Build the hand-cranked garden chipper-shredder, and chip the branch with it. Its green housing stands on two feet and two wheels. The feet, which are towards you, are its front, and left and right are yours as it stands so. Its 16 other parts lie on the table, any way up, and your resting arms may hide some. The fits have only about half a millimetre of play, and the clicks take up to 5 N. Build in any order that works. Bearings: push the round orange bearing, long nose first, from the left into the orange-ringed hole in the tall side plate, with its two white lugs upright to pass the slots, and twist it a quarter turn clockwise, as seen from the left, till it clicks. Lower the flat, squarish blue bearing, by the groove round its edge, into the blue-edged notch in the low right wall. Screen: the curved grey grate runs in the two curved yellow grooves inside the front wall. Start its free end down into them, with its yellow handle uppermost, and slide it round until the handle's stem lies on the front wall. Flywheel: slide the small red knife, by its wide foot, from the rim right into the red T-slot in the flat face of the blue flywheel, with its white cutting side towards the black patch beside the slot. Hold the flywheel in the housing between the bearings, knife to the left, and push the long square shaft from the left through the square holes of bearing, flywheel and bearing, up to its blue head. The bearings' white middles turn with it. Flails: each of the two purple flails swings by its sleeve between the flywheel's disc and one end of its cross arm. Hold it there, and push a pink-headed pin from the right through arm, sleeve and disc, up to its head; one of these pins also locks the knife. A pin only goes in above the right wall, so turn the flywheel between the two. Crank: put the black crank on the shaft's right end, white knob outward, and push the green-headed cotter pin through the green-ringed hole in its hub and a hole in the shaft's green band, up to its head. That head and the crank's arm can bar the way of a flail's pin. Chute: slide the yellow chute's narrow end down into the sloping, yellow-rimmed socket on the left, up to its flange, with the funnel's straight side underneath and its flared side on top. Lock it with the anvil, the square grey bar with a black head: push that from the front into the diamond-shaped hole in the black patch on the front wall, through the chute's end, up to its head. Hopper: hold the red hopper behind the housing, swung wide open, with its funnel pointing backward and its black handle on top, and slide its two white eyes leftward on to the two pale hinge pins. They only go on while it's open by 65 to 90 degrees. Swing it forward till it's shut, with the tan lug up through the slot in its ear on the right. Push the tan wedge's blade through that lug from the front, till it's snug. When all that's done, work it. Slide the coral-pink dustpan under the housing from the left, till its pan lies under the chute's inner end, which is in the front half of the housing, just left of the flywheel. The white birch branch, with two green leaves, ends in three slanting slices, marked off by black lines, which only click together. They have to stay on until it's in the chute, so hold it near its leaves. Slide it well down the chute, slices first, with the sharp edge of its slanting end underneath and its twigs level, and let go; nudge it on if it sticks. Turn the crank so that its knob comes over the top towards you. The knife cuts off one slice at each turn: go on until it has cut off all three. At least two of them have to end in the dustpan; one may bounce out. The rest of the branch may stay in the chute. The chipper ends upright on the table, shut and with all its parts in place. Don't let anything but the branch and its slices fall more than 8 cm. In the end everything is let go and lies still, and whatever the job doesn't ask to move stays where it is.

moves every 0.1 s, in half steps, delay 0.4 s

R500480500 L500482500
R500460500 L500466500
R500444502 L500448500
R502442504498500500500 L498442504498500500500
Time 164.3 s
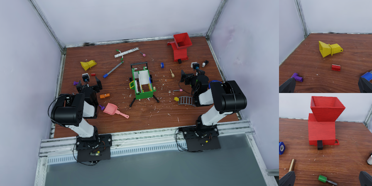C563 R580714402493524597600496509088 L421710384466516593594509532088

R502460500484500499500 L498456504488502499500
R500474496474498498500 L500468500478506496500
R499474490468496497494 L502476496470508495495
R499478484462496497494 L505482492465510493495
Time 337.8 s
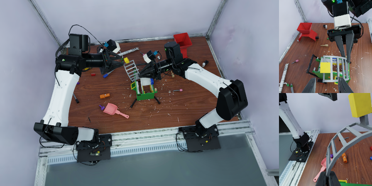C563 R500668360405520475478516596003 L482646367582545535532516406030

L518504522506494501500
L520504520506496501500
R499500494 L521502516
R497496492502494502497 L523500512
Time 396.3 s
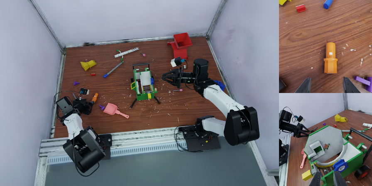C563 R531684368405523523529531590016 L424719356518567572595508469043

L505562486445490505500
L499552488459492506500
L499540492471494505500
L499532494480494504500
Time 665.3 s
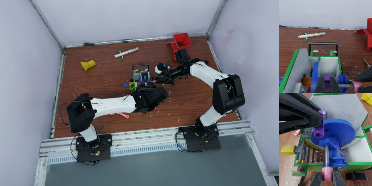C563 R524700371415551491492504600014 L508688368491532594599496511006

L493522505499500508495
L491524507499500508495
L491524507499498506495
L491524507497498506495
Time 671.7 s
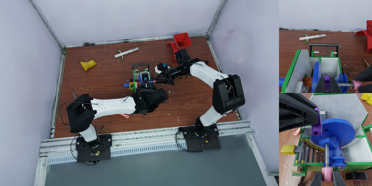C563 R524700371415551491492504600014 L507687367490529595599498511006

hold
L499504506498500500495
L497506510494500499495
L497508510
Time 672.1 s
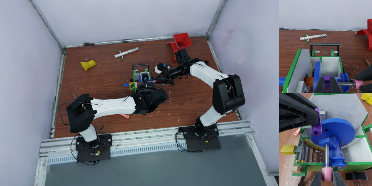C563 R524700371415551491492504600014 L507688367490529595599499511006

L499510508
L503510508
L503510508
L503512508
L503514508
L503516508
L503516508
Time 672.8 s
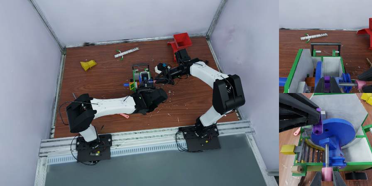C563 R524700371415551491492504600014 L507688368489530595599500511006

L503518508
L503520510
L503522510
L503522510
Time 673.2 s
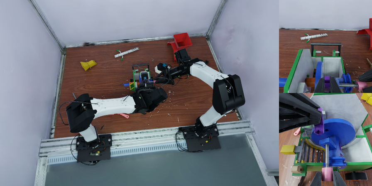C563 R524700371415551491492504600014 L506688368489530595599499511006

L501524510
L501526508
L501524508
L501524508
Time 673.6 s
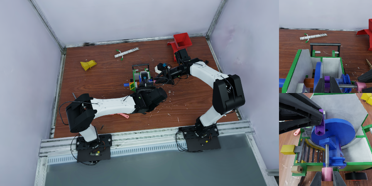C563 R524700371415551491492504600014 L507688369490529595599498511006

L501524510
L501524510
L501524510
L501522510
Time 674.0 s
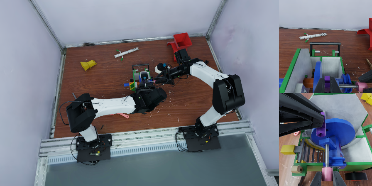C563 R524700371415551491492504600014 L507689369490530595599498511006

L501522510
L501522510
L501524510
L501524508
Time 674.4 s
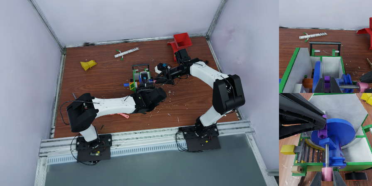C563 R524700371415551491492504600014 L507690369490530595599498511006

L501522508
L501520506
L501518506
L501518506
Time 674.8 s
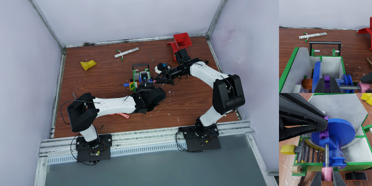C563 R524700371415551491492504600014 L507691370490530595599498511006

L501516506
L501514506
L502508504
L502504502
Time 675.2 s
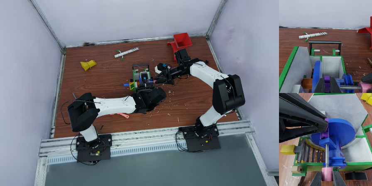C563 R524700371415551491492504600014 L507692370490530595599498511006

hold
hold
hold
hold
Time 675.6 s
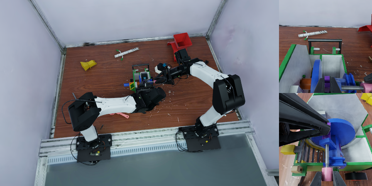C563 R524700371415551491492504600014 L507694371490531594599499511006

R498500500498496498490
R496500500496494498490
R494500501496496498490
R494502499
R492502497
R490502497
R488502497
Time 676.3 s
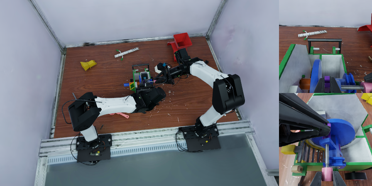C563 R524700371415552490491505600014 L507694371490531594599499510006

R488502497
R488502499
R488502499
R488502499
R490502499
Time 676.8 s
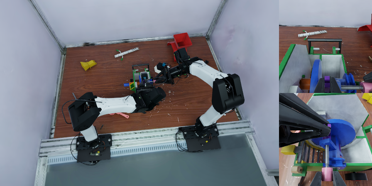C563 R523700371415552490491504599014 L507694371490531594599499510006

R492502499
R492502499
R492502499
R492502499
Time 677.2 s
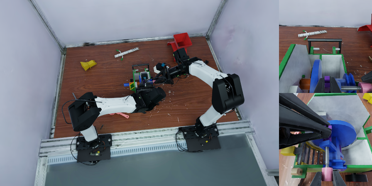C563 R522700371416553490491504599014 L507694371490531594599499510006

R494502499
R494500499
R496500500
hold
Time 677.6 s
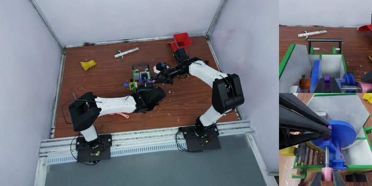C563 R522700371416553490491505599014 L507694371490531594599499510006

hold
hold
hold
R500500500500500500508 L500500500500500500516
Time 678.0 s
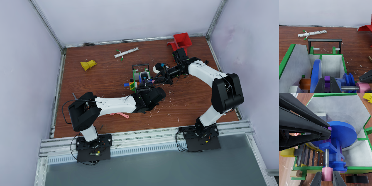C563 R522700371416553489491505599014 L507694371490531594599499510006

L500500500500500500516
L500500500500500500513
L496500500
L494500499
L494500499
L494500499
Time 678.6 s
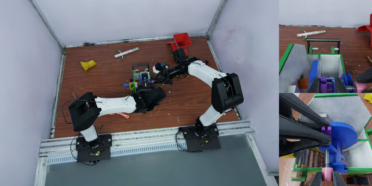C563 R521700371415552489490506599014 L507694371491532595599498510020

L496500500
R492500501 L496500500
R482500500 L496500500
R474500500 L496500500
R472500499 L496500500
R478500500 L496500500
R482498500500500500500 L496500500
R482498500 L496500502
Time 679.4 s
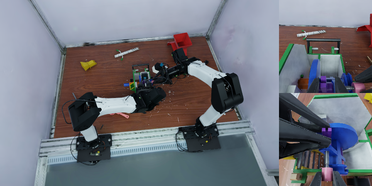C563 R519700370415552488490506599015 L507694371491532594600498510020

R484498501 L496500502
R484496501502498502500 L496500502
R482494500
R482494500504496504500
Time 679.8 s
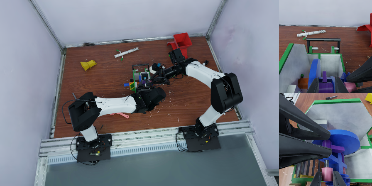C563 R517700370415552488490506599015 L507694371491532594600498510020

R482494500506496505500
R484494501506496505500
R484494501508496505500
R484494501508496505500
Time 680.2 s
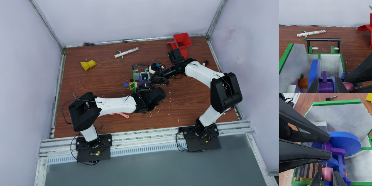C563 R516700370416552488490508599015 L507694371491532594600498510020

R486494501508496505500
R490494501506498505500
R496496502
R496496502
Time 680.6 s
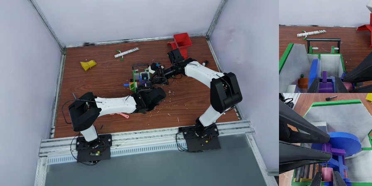C563 R515700370415552488490508599015 L507694371491532594600499510020

R496496502
R498496500
R498498500
hold
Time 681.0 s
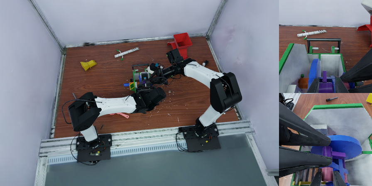C563 R514700370415552488489507599015 L507694371491532594599499510020

hold
hold
hold
R500498498500498500515
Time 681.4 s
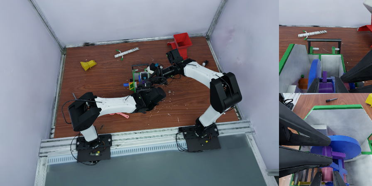C563 R514700370415551488489505599015 L507694371490531594599499511020

R500498498500498500515
R504500498498500498509
R510504499494502495500
R512506499495502493500
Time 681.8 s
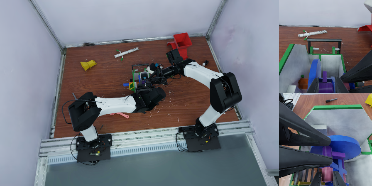C563 R513699370414550488489504599019 L507694371490531594599499511020

R510506499494502495500
R508504499496502496500
R506502501
R506500503
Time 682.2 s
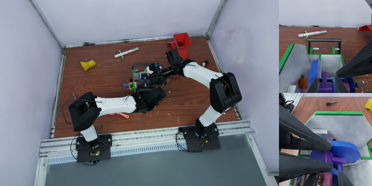C563 R512699370414549487487503599028 L507694371490531594599499511020

R504500504
R502500504
R502500504
hold
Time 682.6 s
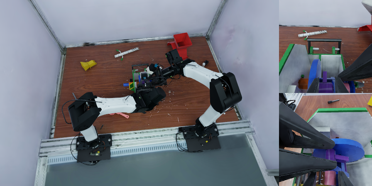C563 R513699369415550486487506599028 L507694371490531594599499511021

hold
hold
hold
hold
R517490508 L504494478
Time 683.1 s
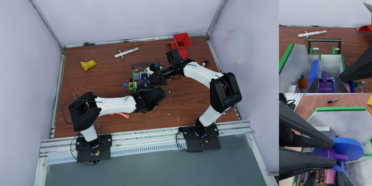C563 R513699369415551486488506599028 L507694371490531594599499511021

R537480513502502500500 L508488459
R547472512500504500500 L507482444500502498500
R546472500496502500500 L505468440503502494500
R539474489490510499500 L495454439505508484500
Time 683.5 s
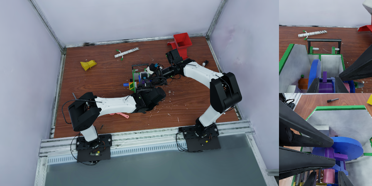C563 R514699369415551487488506599028 L507694371490531594599499511021

R533476487486518497500 L486442436506516474500
R539478491480530496500 L461446438505524468500
R549488496474540494500 L447454445503530466500
R538504497474532494500 L471466467501524472500
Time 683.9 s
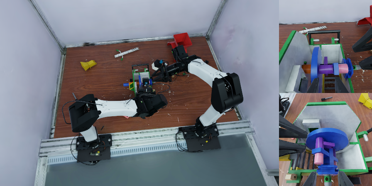C563 R521696374415553493494504600028 L507695362492534594600503507021

R542512504473536491500 L484468474501526472500
R547514510471540491500 L486474475498530474500
R565516518469548489500 L481480468498532476500
R570512522471550489500 L489470467498530476500
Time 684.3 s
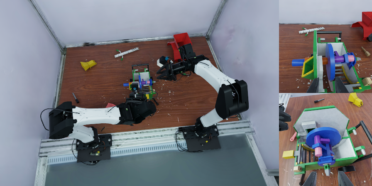C563 R528690375415553504509507599028 L495689353505531595600492497021

R574516525471550489505 L510472481500522480500
R576522525469550489505 L521484488499516488500
R580524529469552491500 L525490492499512492500
R579522533471552491500 L523488494499510492500
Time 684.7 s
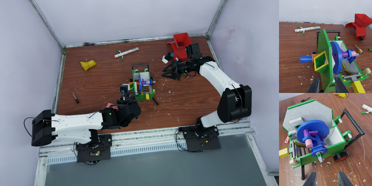C563 R536690379420557517530515594028 L489687349519531593597482486021

R554516521478536494500 L522486496499508490500
R554512525480534494500 L520486496499508490500
R559514531480538494500 L518486496501506492500
R552514529482532494500 L512488497501504492500
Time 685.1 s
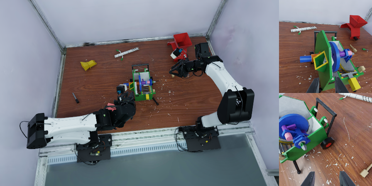C563 R549692385429564529554523581033 L489687348522531593597481483021

R557522533480534494500 L510490499501502494500
R561526536478538494500 L506492499
R553522533480534496500 L504492498
R559524535480536494505 L502492500
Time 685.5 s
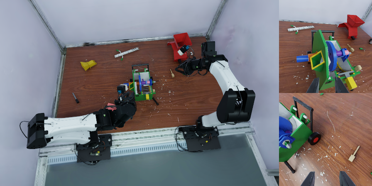C563 R558693390437568538568525568033 L491687348525531592596479481021

R563526538480538494505 L500494500
R555524533482534496500
R561528536480536496500
R565528540480538494500
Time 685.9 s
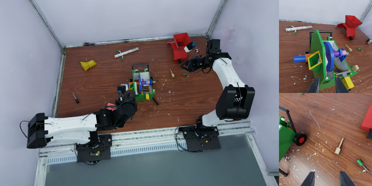C563 R566694395445572542578527556034 L492686348526530592595477480021

R555524535484534495500
R559528535482538494500
R563532538480540494500
R555526535484536495500
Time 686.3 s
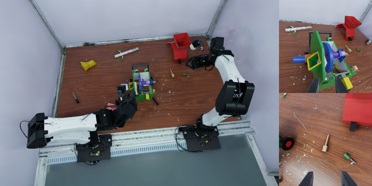C563 R576697401456577546588528539037 L492686348526530592595477480021

R561532536482538494500
R565536536482542494500
R553528533486536495500
R559534533482540494500
